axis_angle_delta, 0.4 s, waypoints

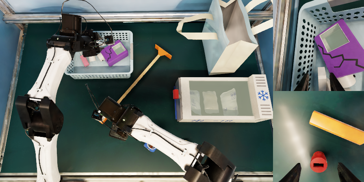R 251 76 44, 6 23 -97, 95 -30 -1, 64. L 603 165 90, 46 -44 -77, -88 -12 -46, 36. Camera 150 -1 853, 29 1 -96, 0 -100 -1

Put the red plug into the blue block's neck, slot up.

right position: 0.0 0.3 -1.4; rotation: 0.81 -0.15 -0.57 0.8; gripper: 6.4
left position: -1.7 1.2 2.6; rotation: 0.30 0.95 0.00 1.7; gripper: 3.7
